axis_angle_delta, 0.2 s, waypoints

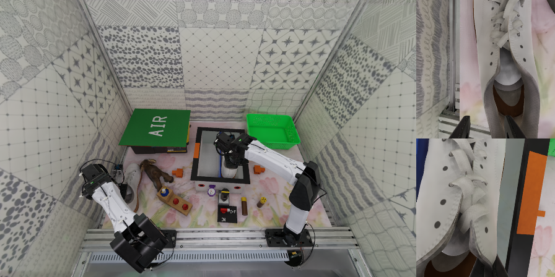R 306 -80 169, 35 -19 -92, 8 -97 23, 8. L 156 467 135, 25 21 -95, 6 -98 -21, 36. Camera -132 80 886, 63 -2 -77, -1 -100 2

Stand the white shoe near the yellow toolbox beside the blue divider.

right position: 0.3 0.0 -0.9; rotation: -0.05 -0.99 -0.10 0.6; gripper: 0.0
left position: 0.0 0.0 0.0; rotation: 0.75 -0.66 -0.06 0.1; gripper: 3.6
